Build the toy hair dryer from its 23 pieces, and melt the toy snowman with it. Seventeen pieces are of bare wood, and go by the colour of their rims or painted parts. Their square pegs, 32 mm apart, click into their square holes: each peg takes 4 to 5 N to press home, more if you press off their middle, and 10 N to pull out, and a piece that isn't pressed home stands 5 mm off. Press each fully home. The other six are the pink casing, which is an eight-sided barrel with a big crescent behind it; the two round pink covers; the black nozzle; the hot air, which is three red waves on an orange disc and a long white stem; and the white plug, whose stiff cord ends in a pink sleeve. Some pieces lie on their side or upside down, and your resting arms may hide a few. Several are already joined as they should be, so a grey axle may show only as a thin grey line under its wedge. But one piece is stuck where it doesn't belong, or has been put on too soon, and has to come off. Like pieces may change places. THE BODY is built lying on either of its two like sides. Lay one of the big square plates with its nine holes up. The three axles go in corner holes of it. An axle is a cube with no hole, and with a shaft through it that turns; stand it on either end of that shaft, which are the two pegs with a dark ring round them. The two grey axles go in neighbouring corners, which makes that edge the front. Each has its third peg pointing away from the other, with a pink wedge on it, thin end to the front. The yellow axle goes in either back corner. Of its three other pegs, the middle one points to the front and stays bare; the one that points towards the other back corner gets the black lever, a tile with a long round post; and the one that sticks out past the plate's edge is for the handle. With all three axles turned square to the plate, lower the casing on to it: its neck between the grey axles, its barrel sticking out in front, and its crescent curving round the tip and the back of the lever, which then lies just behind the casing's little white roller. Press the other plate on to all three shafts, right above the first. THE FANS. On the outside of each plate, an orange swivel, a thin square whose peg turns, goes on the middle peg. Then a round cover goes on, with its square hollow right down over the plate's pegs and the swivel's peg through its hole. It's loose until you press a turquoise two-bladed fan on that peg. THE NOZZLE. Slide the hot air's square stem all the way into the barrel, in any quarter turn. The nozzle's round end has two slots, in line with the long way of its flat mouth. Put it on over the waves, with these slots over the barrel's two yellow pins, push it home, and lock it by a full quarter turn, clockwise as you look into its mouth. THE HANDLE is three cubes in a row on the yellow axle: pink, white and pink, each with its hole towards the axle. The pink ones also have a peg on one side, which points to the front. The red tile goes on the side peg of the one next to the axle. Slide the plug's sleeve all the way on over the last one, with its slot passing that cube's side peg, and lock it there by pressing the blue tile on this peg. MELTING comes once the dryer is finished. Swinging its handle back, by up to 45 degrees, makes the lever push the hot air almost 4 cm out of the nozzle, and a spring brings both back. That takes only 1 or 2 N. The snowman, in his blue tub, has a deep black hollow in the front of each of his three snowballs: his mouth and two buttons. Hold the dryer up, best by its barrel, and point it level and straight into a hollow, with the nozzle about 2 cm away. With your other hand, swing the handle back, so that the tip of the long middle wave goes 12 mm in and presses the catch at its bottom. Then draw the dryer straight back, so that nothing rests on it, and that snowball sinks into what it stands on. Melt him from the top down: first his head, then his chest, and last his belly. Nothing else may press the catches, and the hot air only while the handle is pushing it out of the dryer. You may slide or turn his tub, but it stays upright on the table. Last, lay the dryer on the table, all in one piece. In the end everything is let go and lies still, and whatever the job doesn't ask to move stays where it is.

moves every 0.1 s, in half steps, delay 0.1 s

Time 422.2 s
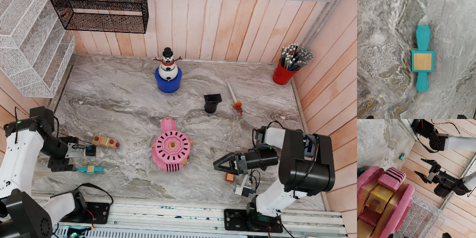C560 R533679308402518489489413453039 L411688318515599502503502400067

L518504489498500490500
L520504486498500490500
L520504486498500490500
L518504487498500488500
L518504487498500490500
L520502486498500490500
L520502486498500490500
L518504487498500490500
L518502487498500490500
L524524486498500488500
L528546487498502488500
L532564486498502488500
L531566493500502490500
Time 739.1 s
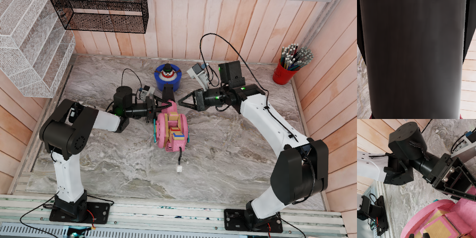C560 R505651356409540512538567564007 L494686372597517517517402504060

R592496458492508477500 L489502496496500511490
R608518443489514461500 L476506492492498524490
R623538438485522446500 L466510490488496537490
R645560432480530432500 L457516487484496547490
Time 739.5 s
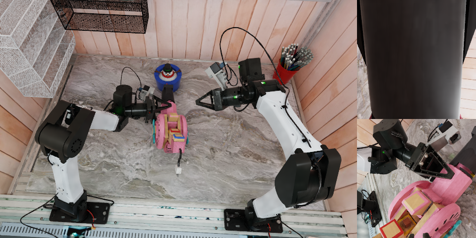C560 R523652354417552519552562558007 L493685369596524516524403504060

R656572428477534425500 L448522491483492554490
R664580425474534421500 L440528492480490558490
R667588422472536420500 L435536487478490561490
R669592420470536418500 L433540479474492561490
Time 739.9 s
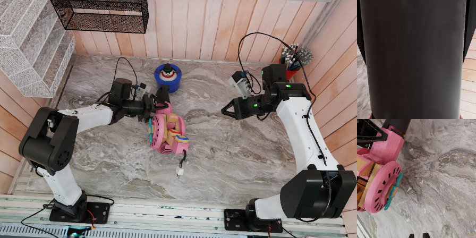C560 R547659348443577529580543542007 L488684368587546518546411508060

R671588422470536418500 L431536475474492561490
R656574426473532426500 L430530472474494559490
R641564433476530433500 L430524470474494559490
R604546443481522448500 L431518465476494559490
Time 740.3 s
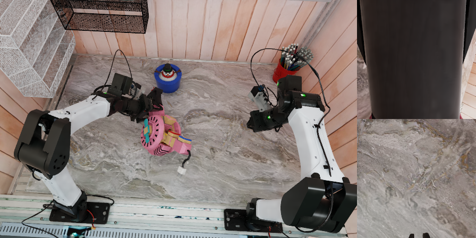C560 R567669341475593527595519524007 L481687367572567517565426515060

R576532456485516460500 L430516461476496559490
R546518470489508473500 L430516457474496559490
R526512475493504483500 L431514455474496559490
R514508475492502489500 L433516453472498560490
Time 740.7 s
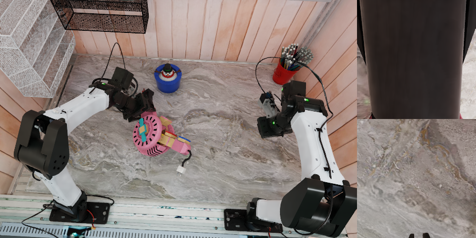C560 R577673338492597524599504516007 L472688367552584516581445522060

R510508474492502491500 L431520451470498562490
R508508474493502493500 L424526450468496562490
R506508475493502493500 L420534451467494565490
R504508475493502495500 L417540445463496567490
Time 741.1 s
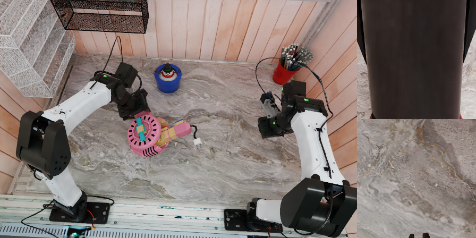C560 R578673338494597523599502516007 L466685365532594515590465526060

R504508475493502495500 L417538445461494570490
R504508475493502495500 L415530446463494569490
R504508475493502495500 L413524444463494569490
R504508475493502495500 L409522441464496571490
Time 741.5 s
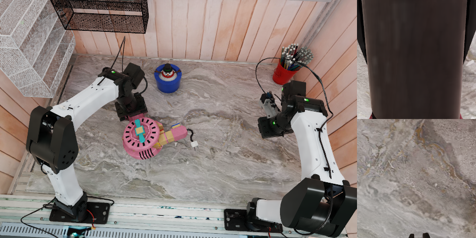C560 R578673338495597523599502516007 L460688363508599509594490532060

R504508475493502495500 L406518439462496572490
R504508475493502495500 L415516442464498563490
R502506477495502497500 L421510443465500557490
R501502484 L434506446467504544490
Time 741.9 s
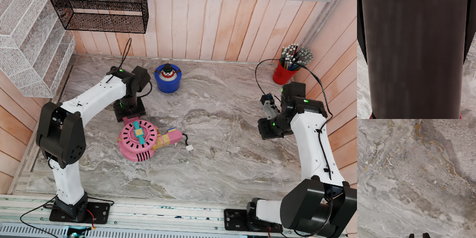C560 R579674337496597522599501515007 L454690361487599504592511537060

R500500490 L443502451468506536490
R499502492 L449502452469508532490
R499502494 L453504451471508529490
R499502494 L453504451471508529490
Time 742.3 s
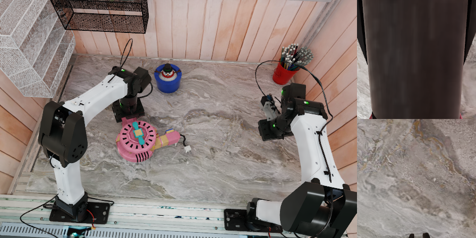C560 R579674336497597522599500515007 L452690361482598503591516539060

R499502494 L455504451468508528490
R499502494 L455506451468510528490
R499502494 L455506451468510528490
R499502494 L455506453468510528490
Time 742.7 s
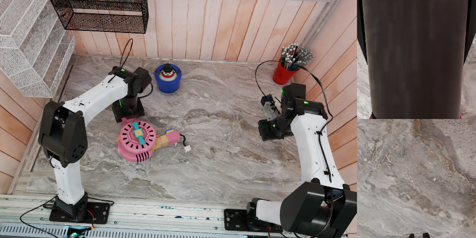C560 R579674336497597522599500515007 L452690361482598503590516540060

R499502496 L455506453468510528490
L455504453468510528490
L455504453468510528490
L455504453468510528490
R500500500 L500500500500500500490
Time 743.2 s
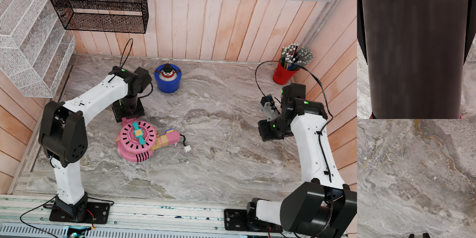C560 R579674335497598522599500515007 L452690361482598502590516540060

hold
L497500496
L486500480491502508490
L478500465484504511490
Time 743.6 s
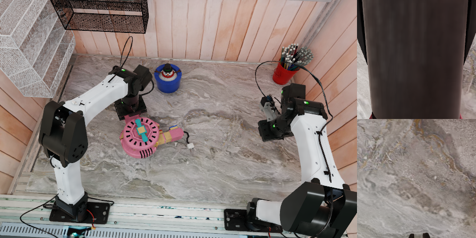C560 R579674335497598521599500515007 L455690366486598510590509542060

L475500462482504511490
L467500451476506516490
L460500442471506519490
L441502419459510531490
L423504398446514540490
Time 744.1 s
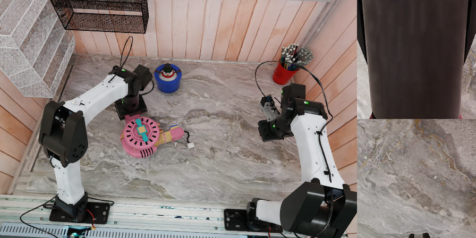C560 R579674335497598521599500515007 L454690365485598508590510542060

L421504396444514542490
L424504402446514542490
L435504418454512536490
L445504430459512531490
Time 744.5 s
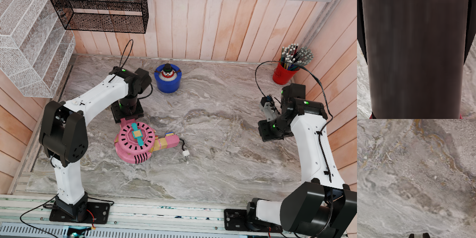C560 R579674335497598521599500515007 L450690359478598499590521539060

L451502438462512527490
L453502439464510525490
L455500441466510524490
L455500441466510524490
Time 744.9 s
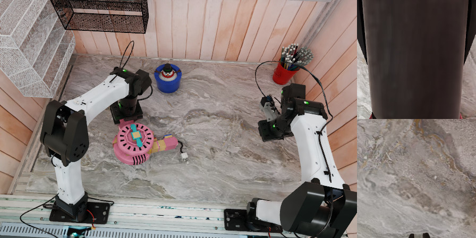C560 R579674335497598521599500515007 L450691358476597497590523538060

L455500441466510524490
L455500441466510524490
L455500441466510524490
L455500441466510524490
L458498442468508524490
L462494446471506519490
L467490453476504516490
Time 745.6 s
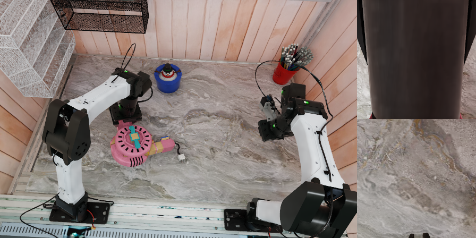C560 R579674335497598521599500515007 L448692356472596493589529534060

L472488456478504514490
L472488456478502512490
L474490456478502512490
L474490456480502512490
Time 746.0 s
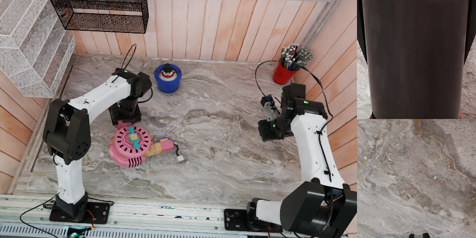C560 R579674335497598521599500515007 L447692356471595493590530533060

L474490458480502512490
L474490458480500512490
L474490458480500512490
L474490458480500512490
L474490458480500512490
L474490458480500512490
L475490460480500512490
L477490463482500511490
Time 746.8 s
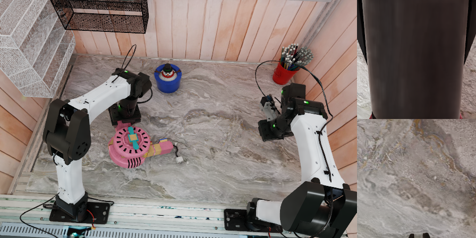C560 R579674335497598521599500515007 L446692354469595490589532532060

L482492469485502509490
L486494476489502508490
L486494478489500506490
L486494478489500506490
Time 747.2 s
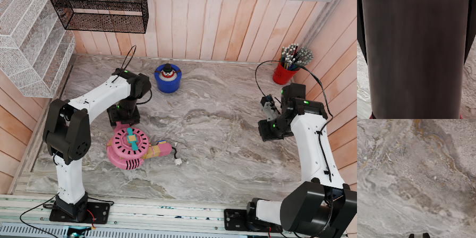C560 R579674335497598521599500515007 L446691353468594489589534531060

L486494478489500506490
L488496478489500506490
L488494478489500506490
L488496478489500506490
L488496478489500506490
L488494478489500506490
L488496478489500506490
L488496478489500506490
L494496487494500503490
L505496503502498498490
L508496513505498495490
L508496511505498495490
L507494507
L504494501
L502492500
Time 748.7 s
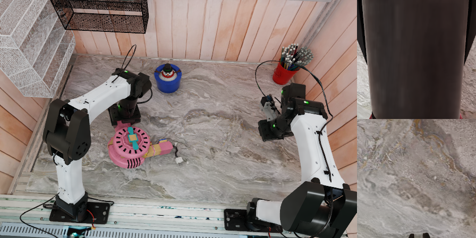C560 R579674335497598521599500515007 L447692355470595491589531532060

L502492498
L502492498
L504492497
L504492497
L502492498
L502492498
L502492498
L504492497
L502492498
L502492498
R500500498 L502492498
L504492497
L504492497
L502492498
L502492498
L502492498
L502492498
L502492498
L502492498
L502492498
L499494496
L499496494
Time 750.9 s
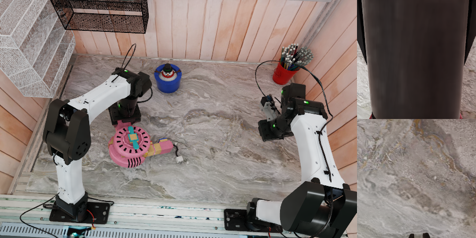C560 R579674335497598521599500515007 L447691356470595492590531532060

L497498492
L497498492
L497498492
L499498492
L499498492
L499502494
L497508494
L497518496
L499528496
L500538498
L500546498
L502542500
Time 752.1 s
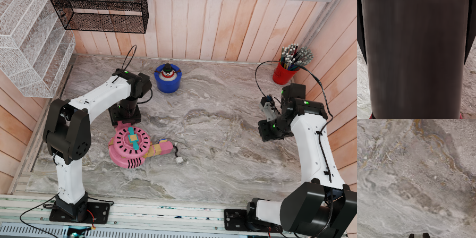C560 R579674335497598521599500515007 L447693355470595492589531532060

L502536502
L502526502
L500520500
L500518500
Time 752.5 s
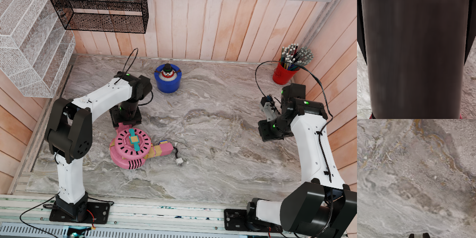C560 R579674335497598521599500515007 L447696355470595491589531532060

L500518500
L500518498
L500518498
L502518500
L500518500
L500518500
L500518500
L500518500
L500518500
L500518500
L502516500
L500514500
L500514502
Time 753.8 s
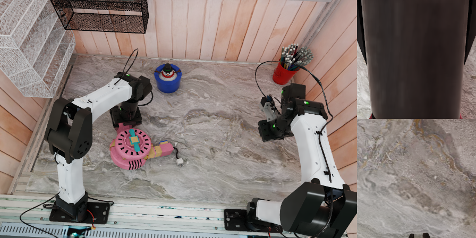C560 R579674335497598521599500515007 L447696355471595491590531532060

L500514502
L500514502
L500514502
L498514502
L500514502
L500512502
L500512502
L500512502
L500512502
L500506500
L500500500500500500490
L500500500500500500530
L500500500500500500530
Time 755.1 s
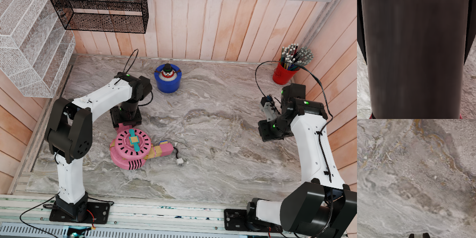C560 R579674335497598521599500515007 L447697355471595490590531531069

L500498502502500500520
L499496506
L499496506
L499496506
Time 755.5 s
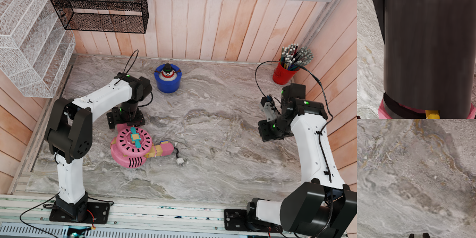C560 R579674335497598521599500515007 L447697354471595489590531531088

L499488508506500499500
L501480508508500499500
L502460510515500495500
L504442513521500492500
L502436514523500490500
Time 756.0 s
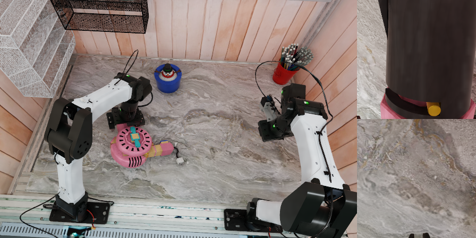C560 R579674335497598521599500515007 L447695354472596491590529532088

L502440514521500492500
L508450513515500495500
L512456512510500498500
L518440511510502498500
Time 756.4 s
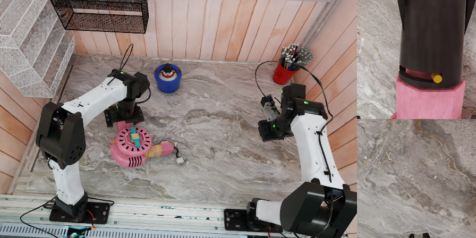C560 R579674335497598521599500515007 L448690355475597496591525533088

L522426510510506496500
L497426494511520492500
L468432481512534488500
L430430461515558479500
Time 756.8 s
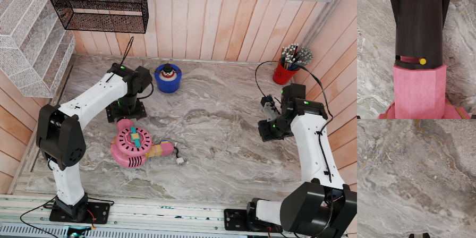C560 R579674335497598521599500515007 L450683355477597500593522528088

L410422463523574472500
L412426473527578469500
L428432484529582471500
L459454497523570478500
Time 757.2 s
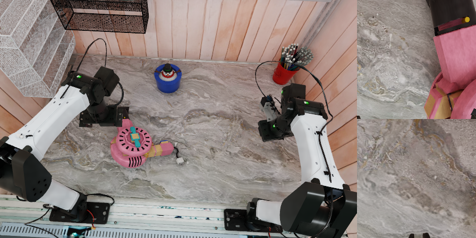C560 R579674335497598521599500515007 L434672345492599510600508502088

L476470504518558485500
L496480513514540489500
L503486516513524492500
L505484517513514496500
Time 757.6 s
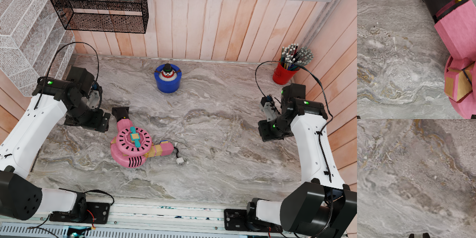C560 R579674335497598521599500515007 L429669342503599514598501478088

L503482518513506496500
L501482518514504498500
L501482518514502498500
L501482518514500498500
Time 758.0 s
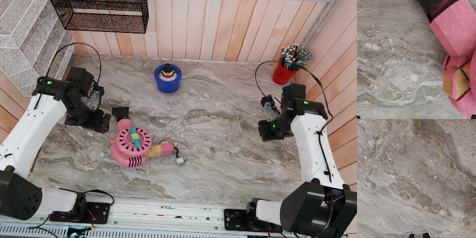C560 R579674335497598521599500515007 L429669342504599514596500474088

L501482518514500498500
L501482518514500498500
L501482518514500498500
L501482518514500498500
L501482518514500498500
L501484516514500498500
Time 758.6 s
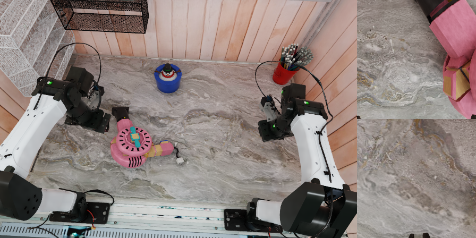C560 R579674335497598521599500515007 L429669342504599515596500473088

L500488514510500498500
L500492510506500499500
L499496506
L499496506
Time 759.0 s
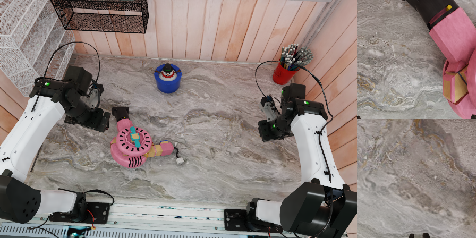C560 R579674335497598521599500515007 L429668344505598519596500473088

L499496506
L499496506
L499496506
L499496506
L499496506
L499496506
L499496504
L499496504
L501498504
L501498504
L501498504
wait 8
R500500500500500500540
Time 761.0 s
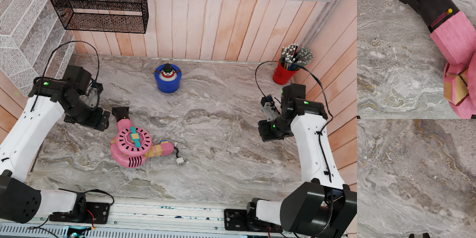C560 R579674335497598521599500515007 L429667344505598520596500473088

R500500500500500500540
R500502500500500500540
R500502500500500500540
R500500500500500500536
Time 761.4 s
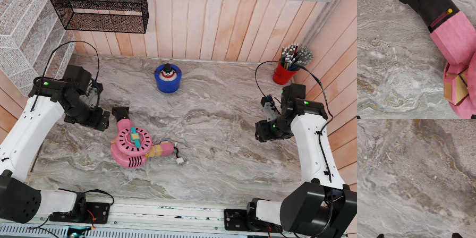C560 R579674335497598521599500515065 L429667344505598520596500473088

R500502500500500500516
hold
hold
hold
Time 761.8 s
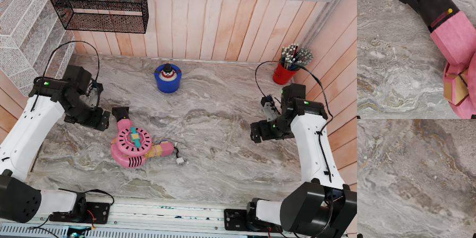C560 R579674335497598521599500515090 L429667344505598520596500473088

hold
hold
hold
hold
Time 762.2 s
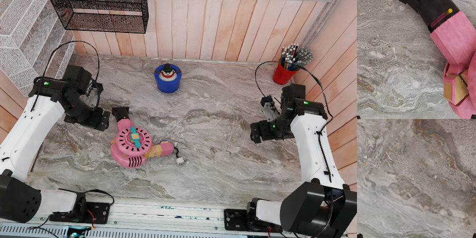C560 R579674335497598521599500515090 L429667344505598520596500473088

hold
hold
hold
hold
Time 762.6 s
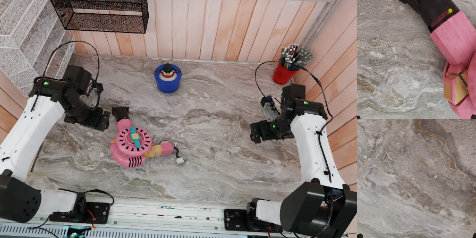C560 R579674335497598521599500515090 L429667344505598520596500473088

hold
hold
hold
hold
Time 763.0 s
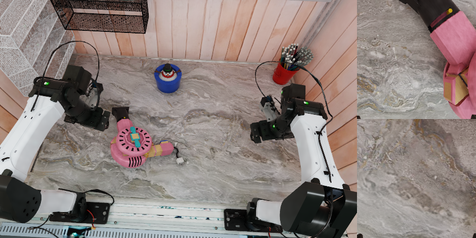C560 R579674335497598521599500515090 L429667344505598520596500473088

done
